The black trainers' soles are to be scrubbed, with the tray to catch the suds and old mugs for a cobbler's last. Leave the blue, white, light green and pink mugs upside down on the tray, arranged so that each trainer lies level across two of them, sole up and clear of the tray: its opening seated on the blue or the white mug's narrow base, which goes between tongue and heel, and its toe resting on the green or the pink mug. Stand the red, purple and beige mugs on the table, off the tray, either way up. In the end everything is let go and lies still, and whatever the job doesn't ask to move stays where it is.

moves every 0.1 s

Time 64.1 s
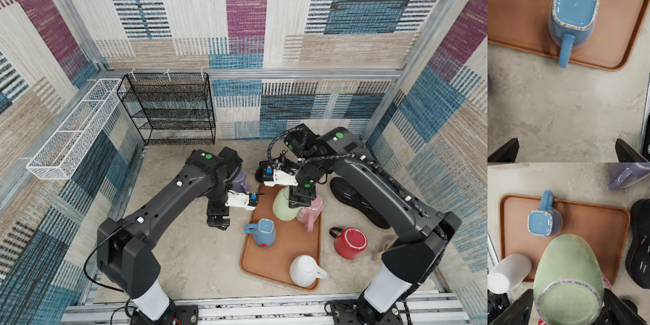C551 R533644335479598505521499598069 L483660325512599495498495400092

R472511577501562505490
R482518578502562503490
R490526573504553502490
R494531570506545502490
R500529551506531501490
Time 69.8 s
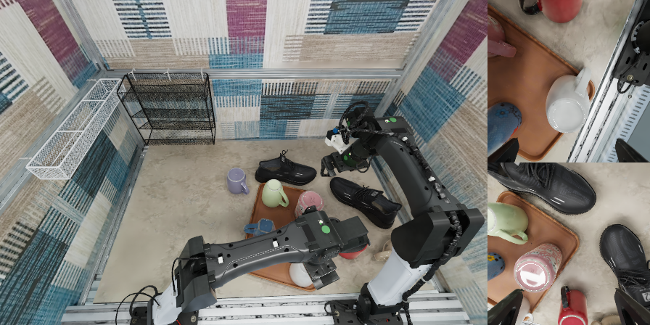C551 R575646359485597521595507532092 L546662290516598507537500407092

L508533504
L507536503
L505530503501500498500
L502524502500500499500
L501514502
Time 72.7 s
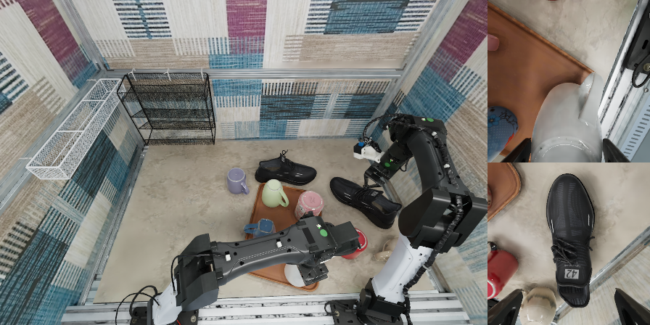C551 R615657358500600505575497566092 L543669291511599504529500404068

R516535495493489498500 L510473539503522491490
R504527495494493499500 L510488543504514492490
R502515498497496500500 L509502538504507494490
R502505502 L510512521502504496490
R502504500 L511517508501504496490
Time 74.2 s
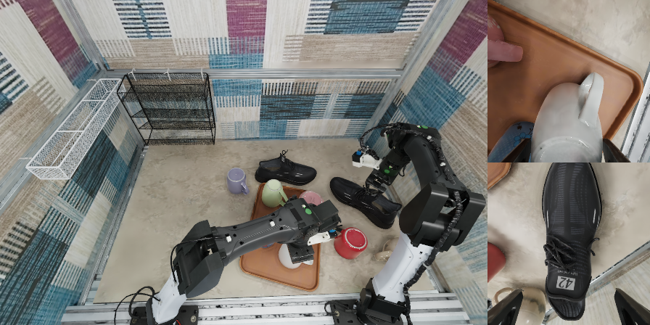C551 R617665357500600500570500572092 L541676304513599504518501402068

L509496500500502496490
L507496500500501497490
L504496500501501498526
L503497500501500499526
L502497500501500499523
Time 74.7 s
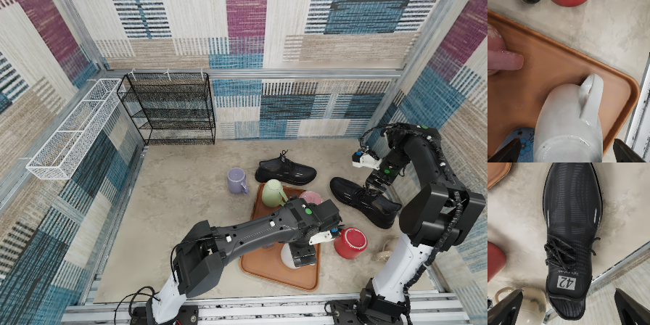C551 R617665356500600500570500572092 L542676305516599504517501401090

L501498500500500500505
hold
L498500499
L497502499
L496503499
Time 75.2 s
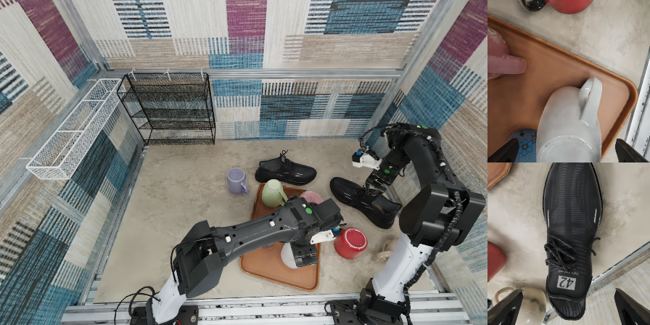C551 R617665356500600500570500572092 L543675305517598504517501401092

L496502499
L497502499
L498502499
L499502500
hold
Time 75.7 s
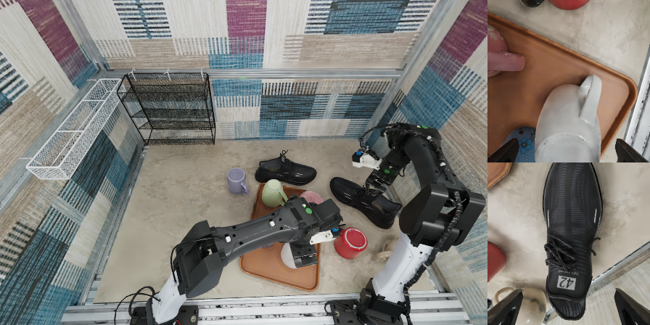C551 R617665356500600500570500572092 L543675305516599504517501401092

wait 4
R502515503501500499500 L496491499500500501500
R504531505502500498500 L493481497499500503500
R504539507503500498500 L493466503502499501500
R505536514506500497500 L495457509504498500500
R505528514507500498500 L497461514506497498500
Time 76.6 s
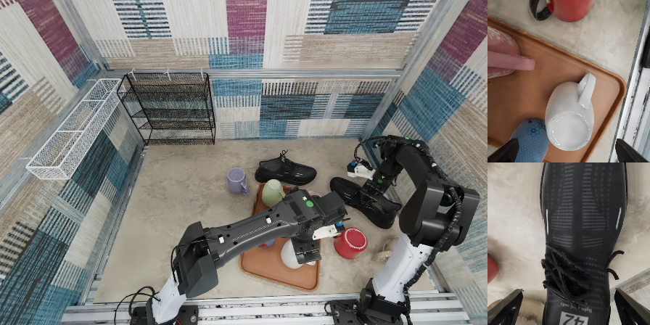C551 R617678354500600496570503572092 L543663305519598506517502401092

R503525509505500499500 L498466517506496497500
R502516507503500499500 L497484513504497499500
R502507507503500499500 L495495510502497501500
R502502507 L495503507501498502500
R502502505 L497503505
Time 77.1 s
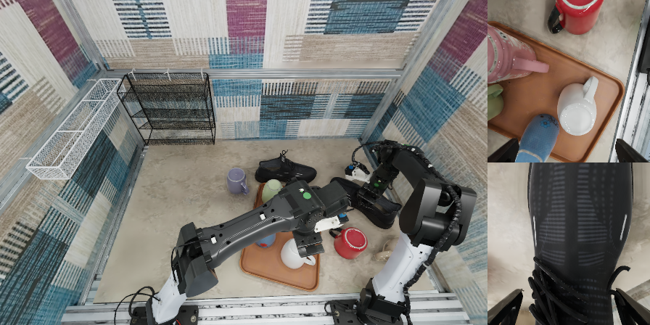C551 R617683355500600498570501572092 L543656307522597509518505402092

R501502504 L498503505
R501501504 L498503506
R501501503 L499503505
R500501502 L499503504
R500501502501500500460 L500503502
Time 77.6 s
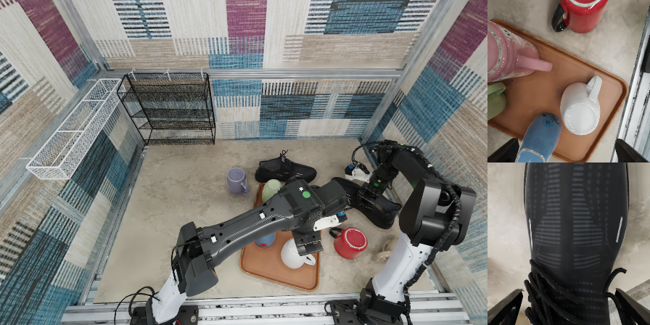C551 R618683356501600499570500572086 L543657309521597510519506402092

R500500501501500500460
R500500500500500500460
R499500500500500500460
R499500499500500500460
R500500499500500500460
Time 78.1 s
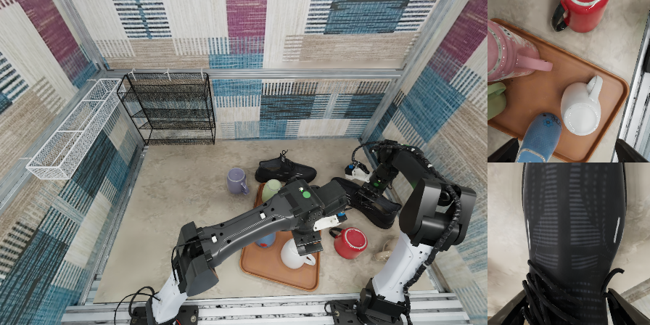C551 R618683356501600499570500572077 L543657309520597510519506402092

hold
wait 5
R499492498499500501490 L492483501497493496500
R498485496 L484466502494487491500
R494472498500504503490 L473442504492478484500
R489459501502508505490 L464417503491472477500
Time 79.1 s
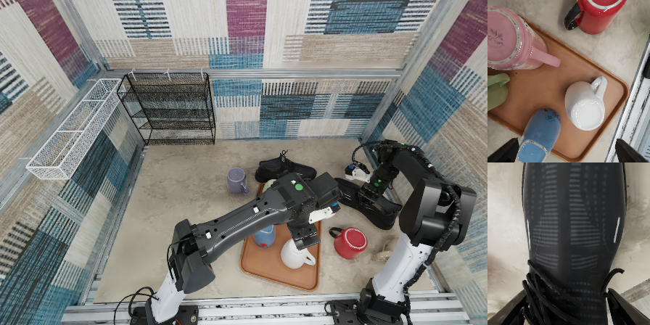C551 R617682355500600497570502571077 L539652312524597509533501406092

R479442518513519509490 L459400501492470470500
R470431531522528513490 L458398500492470467500
R458425537527534518490 L459406500490469465500
R450417540531537523490 L461416501487469465500
R447415541532537528490 L464430506481466464500
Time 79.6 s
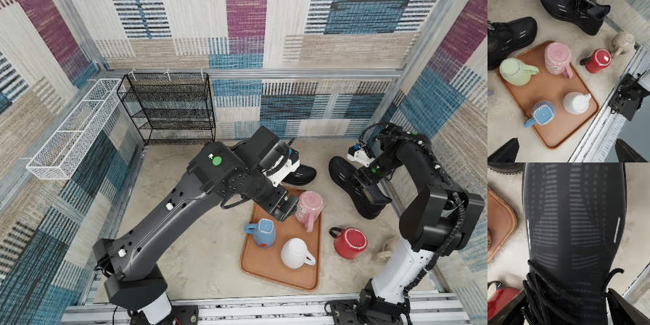C551 R608668363490599513588503548077 L522620316552583519563478425092

R447416542531536531490 L468436511476463461500
R448421539527532534490 L471446517470463460500
R448425537525528536490 L475450520468463459500
R450429532521523537490 L477454525466466457500
R452430528519520537490 L477456526466469456500
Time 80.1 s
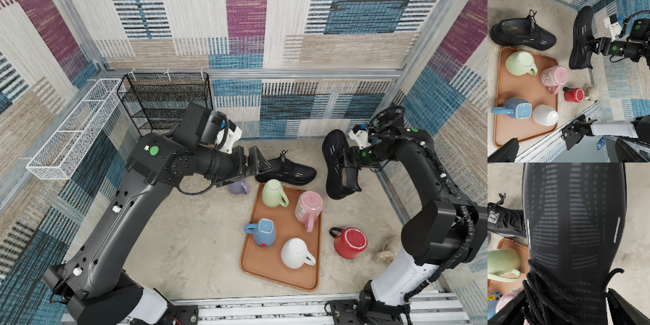C551 R589650374469585542595530510077 L505605329572563529568428489092

R450430524515516539490 L475460530469473456500
R447428520513513541490 L475462531473477457500
R441426516510510544490 L478467532478483459500
R436423511507508547490 L482470533482488460500
R431421506503504548490 L484477535488493463500
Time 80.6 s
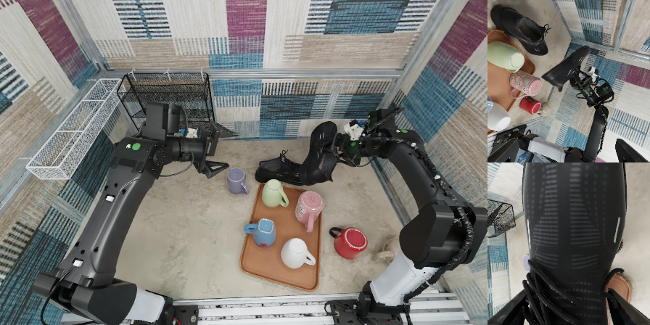C551 R571642378445569548573567488077 L491604348582542539525412541092

R429419502500501549490 L485481537492496466500
R428417498496497550490 L492489537496497473500
R428418494493494550490 L500498539498497479500
R427418490489489548490 L519500527499501486500
R425420487486485547490 L533498515501505490500
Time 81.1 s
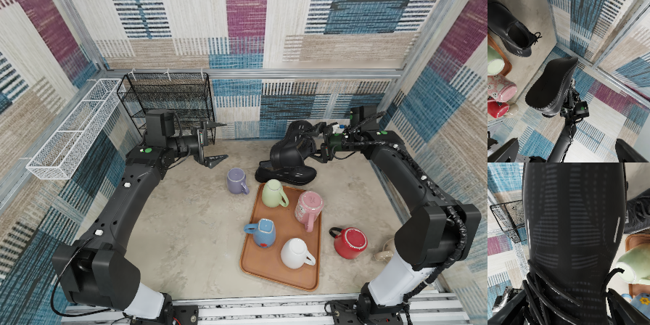C551 R546629377418543539530589465077 L488612364586526543498417555092

R428426485485482541490 L529487504504506494500
R432433485484480536490 L518482498506504496500
R447442487489482527490 L506482498506502497500
R459444489496484521490 L502481499506501497500
R477445491505489515490 L502482498506501498500
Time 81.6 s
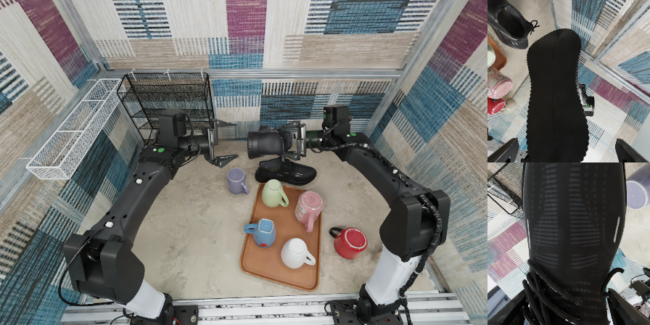C551 R524624375404523517508579439077 L494612364589523539497417556092

R489446492511492512490 L502483498506501498500
R495449492514493509490 L502485498506501498500
R496452493515494508490 L501486497505501498500
R497454493516494507490 L500488497504501499500
R497456493516494507490 L500491496
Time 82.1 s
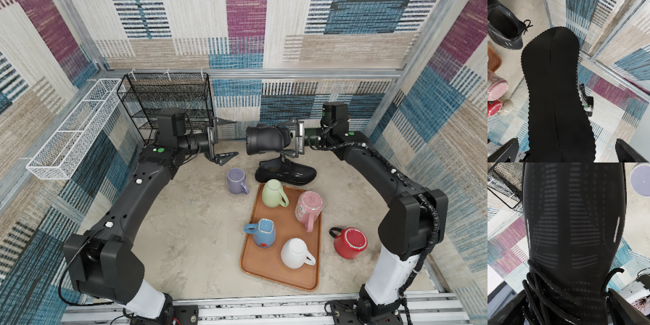C551 R522621374403520515506577437077 L494610365589521540496415553092

R497460494515495506490 L500492496
R498470495512497505490 L501494496
R499481496508498503490 L500495496
R500488497505500501490 L500496497
R500492497503501500490 L499498498
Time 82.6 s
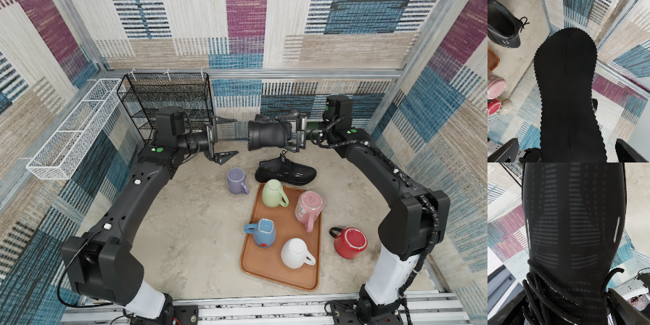C551 R521613374402513512505584446077 L494608364590520540496414551092

R501493498
R501494498 L500502500
R501495499 L500503500
R500497500 L500502500
L500502500
